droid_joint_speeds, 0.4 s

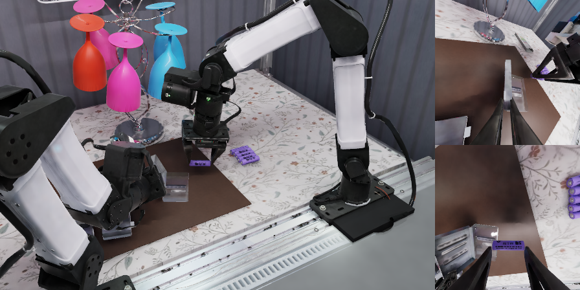R joints 51 101 68 -48 7 72, 237 -47 62, 19 6 -98, -35 -93 -12, 50. L joints -52 74 5 43 -11 -32, 215 86 62, 70 -57 -44, -41 -82 41, 9. Camera -498 322 621, 74 -42 -54, -49 -87 0

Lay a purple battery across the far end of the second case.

[0.09, 0.38, 0.40, 0.00, 0.02, 0.11, 0.51, 0.00, 0.00, 0.00, 0.00, 0.00, 0.00, 0.95]
